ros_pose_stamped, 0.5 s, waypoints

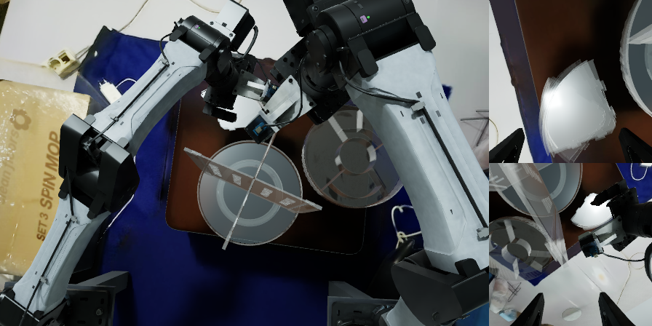R 378 -116 299, 12 8 -99, 70 70 14, 55. L 443 -14 82, -4 -29 -96, -95 31 -5, 95. Camera 174 -38 835, 16 1 -99, 5 -100 0
right_pose: {position: {x: 0.3776, y: -0.1161, z: 0.2991}, orientation: {x: 0.385, y: 0.920, z: 0.062, w: 0.039}}
right_gripper: {position: 0.0550}
left_pose: {position: {x: 0.4431, y: -0.0143, z: 0.0820}, orientation: {x: 0.580, y: -0.801, z: 0.104, w: 0.103}}
left_gripper: {position: 0.0946}

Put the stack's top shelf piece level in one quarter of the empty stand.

right_pose: {position: {x: 0.3775, y: -0.1161, z: 0.2993}, orientation: {x: 0.386, y: 0.920, z: 0.062, w: 0.039}}
right_gripper: {position: 0.0551}
left_pose: {position: {x: 0.4318, y: -0.0292, z: 0.0328}, orientation: {x: 0.585, y: -0.798, z: 0.100, w: 0.108}}
